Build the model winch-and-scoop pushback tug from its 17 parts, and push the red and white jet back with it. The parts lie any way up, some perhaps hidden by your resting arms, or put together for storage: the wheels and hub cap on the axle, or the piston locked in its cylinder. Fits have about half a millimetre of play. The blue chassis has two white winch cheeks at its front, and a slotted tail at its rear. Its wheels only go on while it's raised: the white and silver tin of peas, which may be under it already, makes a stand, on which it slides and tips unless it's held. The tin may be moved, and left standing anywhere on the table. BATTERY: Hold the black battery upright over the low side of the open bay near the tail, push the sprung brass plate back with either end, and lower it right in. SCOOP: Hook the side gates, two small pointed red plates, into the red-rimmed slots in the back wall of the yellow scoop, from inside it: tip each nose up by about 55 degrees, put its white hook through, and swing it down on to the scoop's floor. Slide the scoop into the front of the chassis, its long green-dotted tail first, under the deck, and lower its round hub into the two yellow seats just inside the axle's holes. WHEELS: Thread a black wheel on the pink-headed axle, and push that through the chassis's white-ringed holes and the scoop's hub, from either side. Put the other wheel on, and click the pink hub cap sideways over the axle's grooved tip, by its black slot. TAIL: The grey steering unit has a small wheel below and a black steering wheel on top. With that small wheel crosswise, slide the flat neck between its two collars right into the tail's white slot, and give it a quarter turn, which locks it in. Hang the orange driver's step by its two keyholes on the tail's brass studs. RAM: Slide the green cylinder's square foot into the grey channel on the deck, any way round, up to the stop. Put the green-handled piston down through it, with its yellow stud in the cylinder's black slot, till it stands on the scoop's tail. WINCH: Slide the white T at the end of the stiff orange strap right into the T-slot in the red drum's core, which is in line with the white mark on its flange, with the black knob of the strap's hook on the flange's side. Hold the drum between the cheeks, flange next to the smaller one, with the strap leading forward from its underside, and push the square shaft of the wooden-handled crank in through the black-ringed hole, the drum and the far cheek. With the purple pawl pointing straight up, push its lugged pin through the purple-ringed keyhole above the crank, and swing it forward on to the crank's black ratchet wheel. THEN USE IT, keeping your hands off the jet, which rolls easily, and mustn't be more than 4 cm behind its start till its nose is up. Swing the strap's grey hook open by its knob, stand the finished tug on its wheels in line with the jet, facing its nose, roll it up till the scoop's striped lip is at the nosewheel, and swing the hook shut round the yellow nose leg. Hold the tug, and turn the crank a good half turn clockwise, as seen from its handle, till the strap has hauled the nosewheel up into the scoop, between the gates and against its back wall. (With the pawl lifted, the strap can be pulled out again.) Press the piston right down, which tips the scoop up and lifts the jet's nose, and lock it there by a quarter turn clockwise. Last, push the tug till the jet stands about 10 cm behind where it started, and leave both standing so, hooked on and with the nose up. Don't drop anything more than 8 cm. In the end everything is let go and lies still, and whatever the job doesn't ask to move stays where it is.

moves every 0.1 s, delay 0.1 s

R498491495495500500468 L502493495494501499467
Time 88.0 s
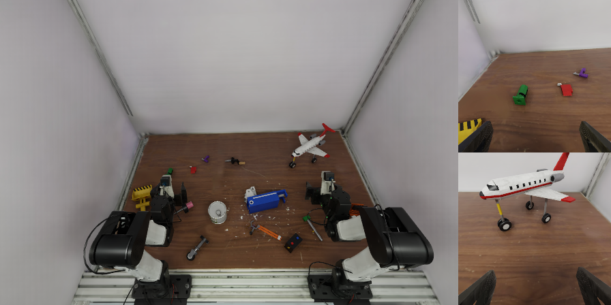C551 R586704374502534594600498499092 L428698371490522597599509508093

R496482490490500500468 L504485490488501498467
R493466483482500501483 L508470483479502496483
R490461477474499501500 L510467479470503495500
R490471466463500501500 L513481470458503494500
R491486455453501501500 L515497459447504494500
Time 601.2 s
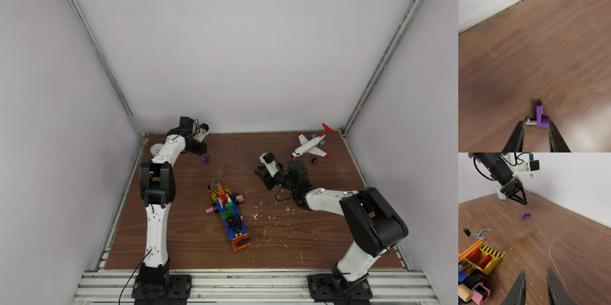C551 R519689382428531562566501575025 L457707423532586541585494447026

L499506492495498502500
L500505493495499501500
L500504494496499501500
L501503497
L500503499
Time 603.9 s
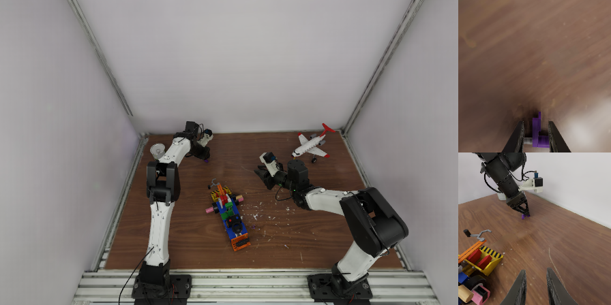C551 R519688382428531562566501575025 L460718424530589536585492448026

L504505504
L503502503
L502500503
L502500503
L502500503
L502501502
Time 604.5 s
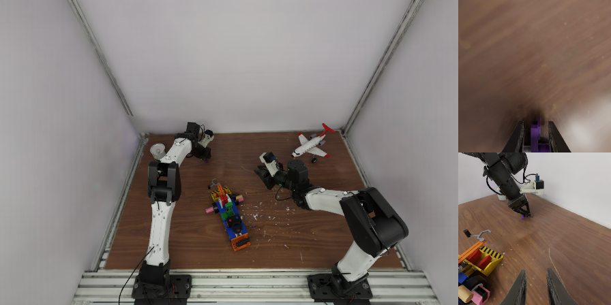C551 R519688382428531562566501575025 L461719425530588536585492448026

L501501502
hold
hold
hold
hold
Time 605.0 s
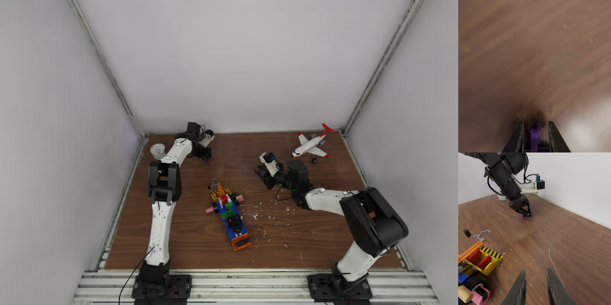C551 R519688382428531562566501575025 L461719425530588536585492448026

hold
L499500500500501500495
L499500499500501500495
L499500499500501500492
L499501499500500500492
L500500499500500500492
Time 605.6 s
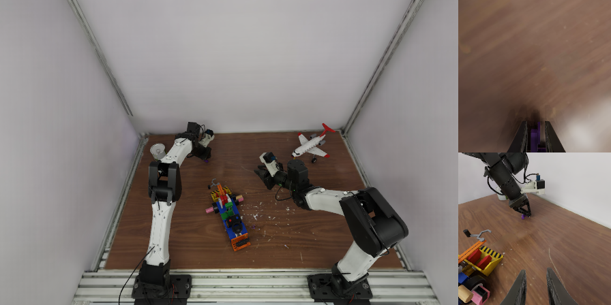C551 R519688382428531562566501575025 L461719425530588537585492448016

L500501499500500500493
L499501499500500500494
L499501499499500500495
L500501498499500500495
L500501498499501500495
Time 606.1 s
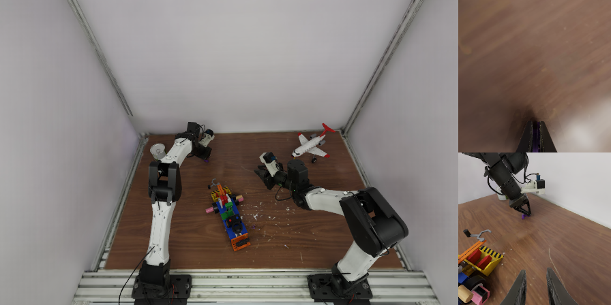C551 R519688382428531562566501575025 L461719426530588537585492448008

L500501498499501500495
L500501498499500500506
L500501498
L500501498
L499501498
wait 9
L500493496
L499485494
L498478492
L498471491
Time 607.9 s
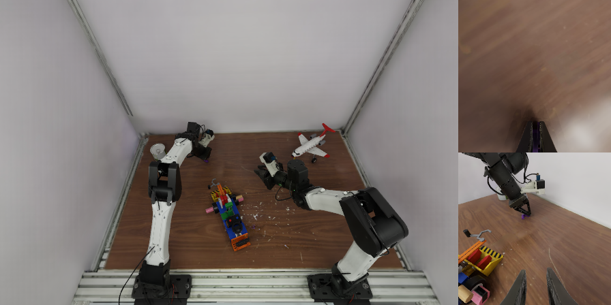C551 R519688382428531562566501575025 L461719425530589535585492448008

L499471494
L500471500504500500500
L501471505506500499500
L501471507507500499500
L501472508507500499500
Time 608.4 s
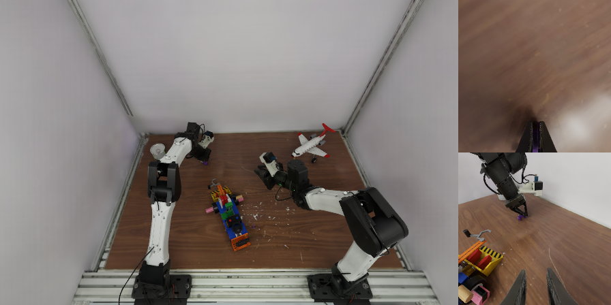C551 R519688382428531562566501575025 L461719421530590531585490448008

L501472508507500499500
L501474507507500499500
L501482506506500499500
L501492505503500500500
L501502503
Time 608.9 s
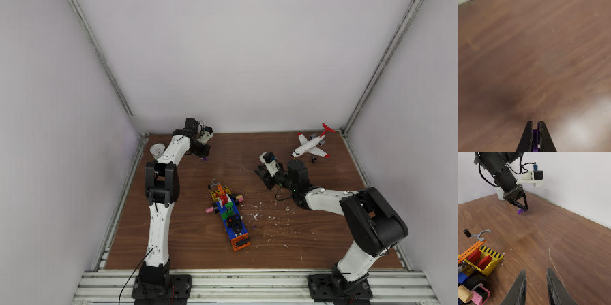C551 R519688382428531562566501575025 L461711422530588536585492448008

L500506502
L499506502
L499506502
L500505502
L500505502
L500507501
L499509499
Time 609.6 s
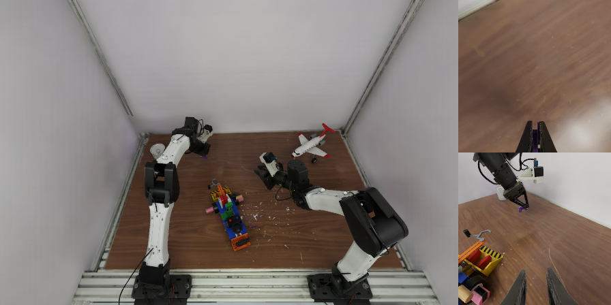C551 R519688382428531562566501575025 L461709424530587538585493448008

L499509498
L499506499
L499502499
hold
hold
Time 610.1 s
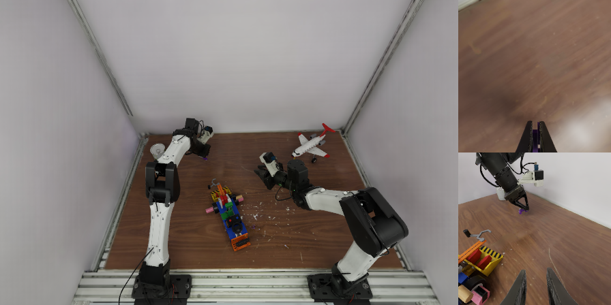C551 R519688382428531562566501575025 L461711423530588536585492448008

hold
R496511505499507503500 L509497495503502498500
R491521511497513506500 L519494490505504496500
R489527513496517509500 L530489485508506493500
R492525514497519510500 L542470486513508490500
R497513515499518510500 L545455494517508489500
R502502511501514508500 L547454494518508488500
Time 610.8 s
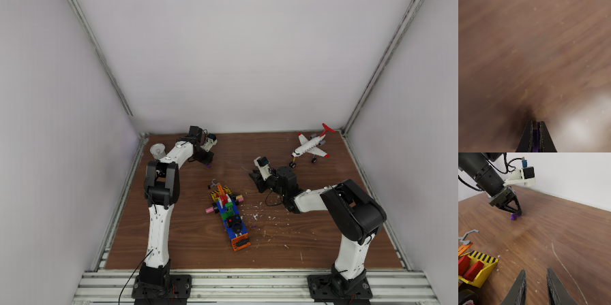C551 R514700385435533569575508566025 L467717416534588534582490444008

R504494508502509506500 L546458493518508487500
R504490505503505505500 L541463491516507487500
R502492503503503503500 L543463491516508487500
R502495501502502502500 L545460491517508486500
R501496500 L543459491516508486500
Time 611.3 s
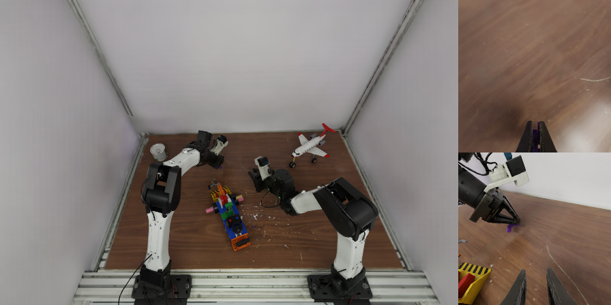C551 R514700387441530575580511559025 L482712411546579542576490435008

R501498499 L544458489517508486500
L545457489517509486500
R500501498 L542459489516508486500
R500502498 L541459489516508486500
R500502498 L537460490515507487500
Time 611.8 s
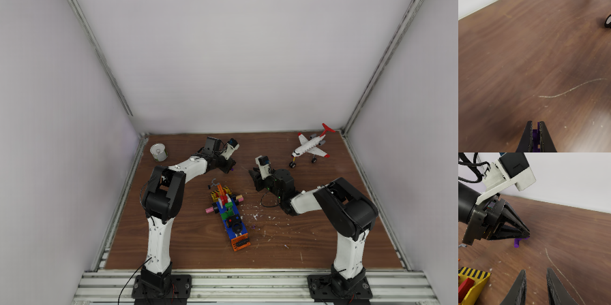C551 R514699388441527576580511558025 L497708405558568546568491427008

R500502498 L532461491514506488500
L528461492513506489500
L522464494511505490500
L518466495510504491500
L516467495509504492500
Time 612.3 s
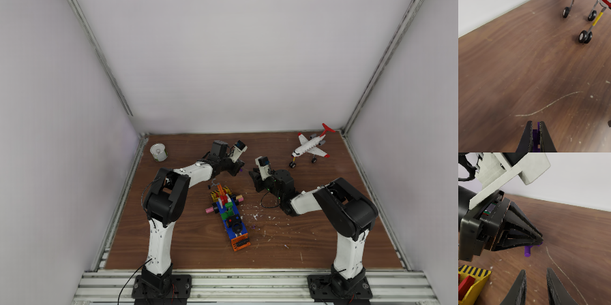C551 R514699387441528576580511558025 L507704402566558548563493422008

L515469493508504493500
L515469493508504493500
L514470492508504493500
L514470492508504493500
L513471493507503493500
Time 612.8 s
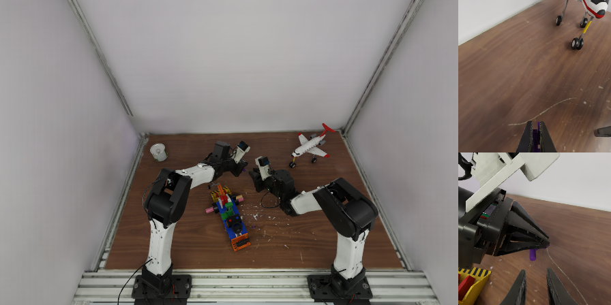C551 R514699387441528576580511558025 L511703400568555548561494421008

L510471495507503493500
L508471496506502494500
L505473496505502494500
L505473496505502495500
L505473496505502495500
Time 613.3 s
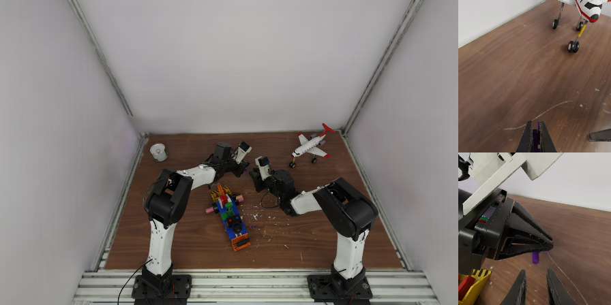C551 R514699387441528576580511558025 L512702400569554548560494420008

L505474496505502495500
L505476497505502495500
L504484498504502497500
L502496499
L500504499
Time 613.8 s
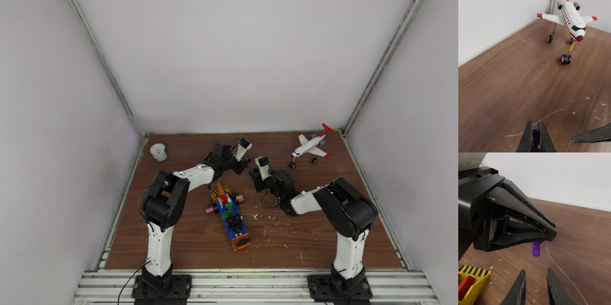C551 R514699387441528576580511558025 L514694399572547550559496419008

L499506499
L499505499
L500505500
L500504500
L500504500
L500504500
L499504500
L499503500
L499504500
R497500506500500501500 L499504500
R493500510 L499503500
R491500514500501502500 L499503500
R492503512 L499503500
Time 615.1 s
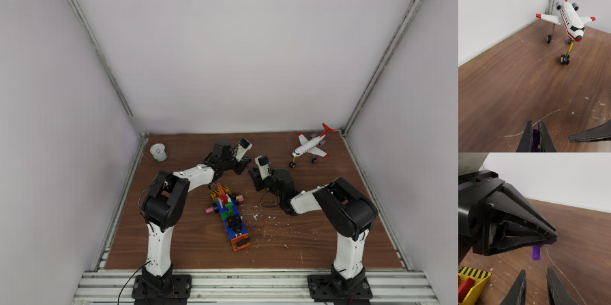C551 R514698388441527576580511559025 L514694399573547550558496419008

R493508510 L499503500
R494508509 L500503500
R493506511 L500503500
R494506510 L499503500
R494507509 L500502501
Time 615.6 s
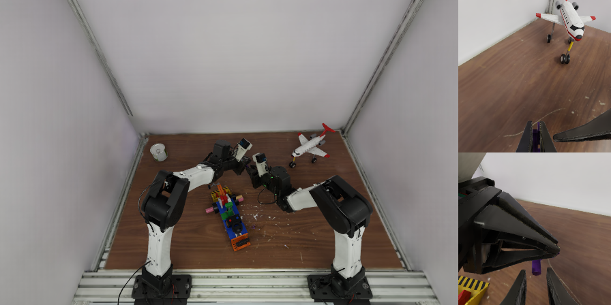C551 R511698392441526577581512558025 L514695399573548549558496419008

R494509509 L500502501
R494508508 L500502500
R496507506
R497505504
R497505504
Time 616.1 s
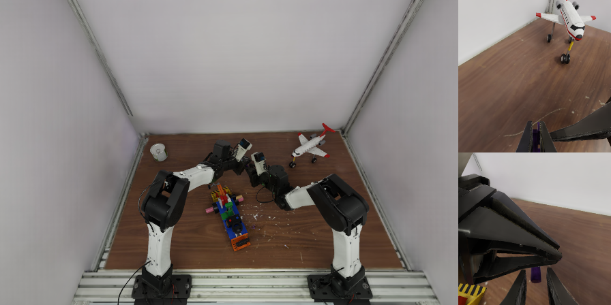C551 R510699393441527576581512558025 L514695399573548550558496419008

R497505504
R497505504
R498503503
R499501502
hold
hold
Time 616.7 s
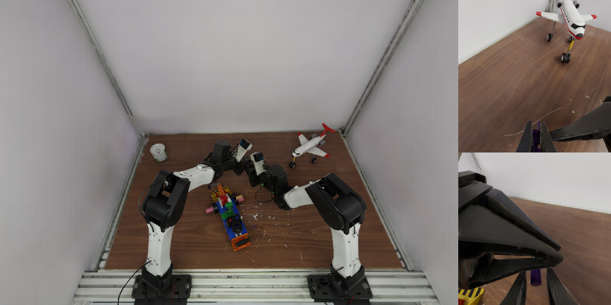C551 R510701394441527576581513558025 L514695399572548549558496419008

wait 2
R500500500
R500501499500500501500
R500502499
R499503499
R500502499
hold
R500498499500500501495
R500498499500500501495
